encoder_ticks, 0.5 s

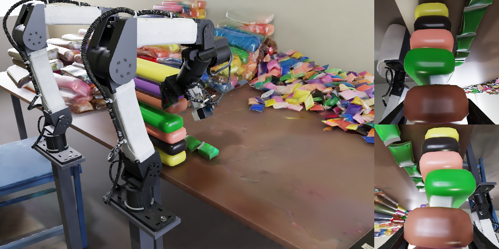R joints 0 76 71 -81 -35 93, 219 -119 201, 6 58 -81, -100 6 -4, 69. L joints -3 80 75 -82 35 -90, 229 106 202, 0 -58 -82, 100 -5 4, 70. Camera -413 -786 529, 66 64 -40, 70 -72 0
2044,2909,2852,1126,1644,3112,69,2015,2962,2903,1111,2447,1019,70

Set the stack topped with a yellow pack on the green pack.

2044,2895,2816,1140,1639,3110,45,2020,2948,2866,1129,2454,1024,45
